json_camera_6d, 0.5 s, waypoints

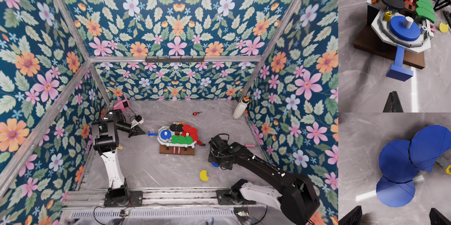R 289 296 820, 6 49 87, 93 28 -22, 83. L -171 137 914, 86 36 36, 12 55 -83, 0. Camera 883, 0 -64 -77
{"right": {"position": [0.289, 0.296, 0.820], "rotation": [0.355, -0.826, 0.437, 0.933, 0.284, -0.222], "gripper": 0.083}, "left": {"position": [-0.171, 0.137, 0.914], "rotation": [0.492, -0.757, -0.430, 0.119, 0.548, -0.828], "gripper": 0.000}}

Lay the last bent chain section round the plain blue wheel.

{"right": {"position": [0.292, 0.309, 0.851], "rotation": [0.361, -0.833, 0.419, 0.931, 0.294, -0.219], "gripper": 0.083}, "left": {"position": [-0.171, 0.138, 0.913], "rotation": [0.488, -0.762, -0.424, 0.118, 0.540, -0.834], "gripper": 0.000}}
